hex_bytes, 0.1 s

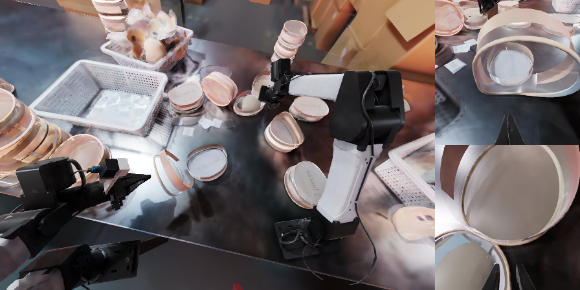R 276 488 548, 10 79 61, 98 1 -17, 19. L -178 425 119, 80 38 46, 51 -1 -86, 0. Camera 530, 6 87 49, 100 -7 0

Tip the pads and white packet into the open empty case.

800806801800800800CE0800800800800800800FFF
